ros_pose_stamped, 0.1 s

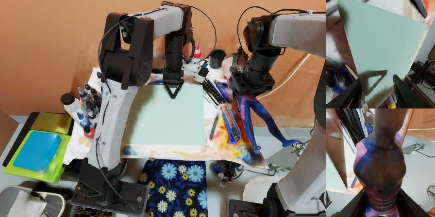R 338 -151 83, 7 3 -100, 33 -95 0, 55. L 358 80 61, -37 0 -93, -92 -13 36, 62. Camera -79 -3 569, 57 17 -81, 17 -98 -9
right_pose: {position: {x: 0.3384, y: -0.1511, z: 0.0832}, orientation: {x: -0.986, y: -0.165, z: -0.036, w: 0.008}}
right_gripper: {position: 0.0549}
left_pose: {position: {x: 0.3578, y: 0.0800, z: 0.0608}, orientation: {x: 0.737, y: -0.649, z: -0.139, w: 0.125}}
left_gripper: {position: 0.0615}

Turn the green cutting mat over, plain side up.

right_pose: {position: {x: 0.3382, y: -0.1510, z: 0.0829}, orientation: {x: -0.986, y: -0.165, z: -0.036, w: 0.008}}
right_gripper: {position: 0.0301}
left_pose: {position: {x: 0.3589, y: 0.0758, z: 0.0398}, orientation: {x: 0.733, y: -0.649, z: -0.138, w: 0.150}}
left_gripper: {position: 0.0622}
